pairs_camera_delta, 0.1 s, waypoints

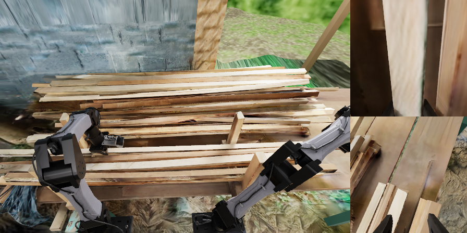R 640 101 659, 53 37 76, 41 67 -61, 45. L -340 171 831, 11 67 73, 2 73 -68, 30. Camera 807, 0 -66 -75

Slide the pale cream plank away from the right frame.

R: position x=+0 y=+0 z=+0 rotation rx=+0.3 ry=-0.4 rz=+0.0 grip=-1 | L: position x=+11 y=-1 z=-1 rotation rx=+0.1 ry=+0.8 rz=-1.4 grip=-11
